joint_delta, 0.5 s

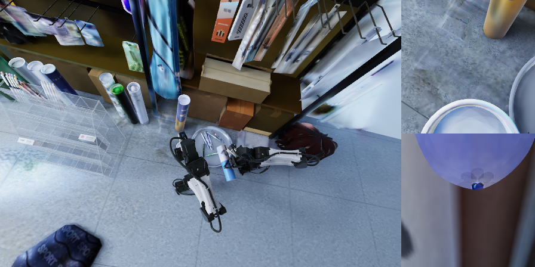R joints 67 37 26 -44 -17 73, 29 -29 111, -6 62 -78, -2 -78 -62, 63. L joints 9 43 69 -76 3 3, 175 251 290, 66 6 -75, 9 -100 0, 66. Camera -112 366 1193, 35 -24 -91, -29 -95 14

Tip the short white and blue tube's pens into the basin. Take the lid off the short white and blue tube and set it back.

R502504512497497495481 L500500500500500500495
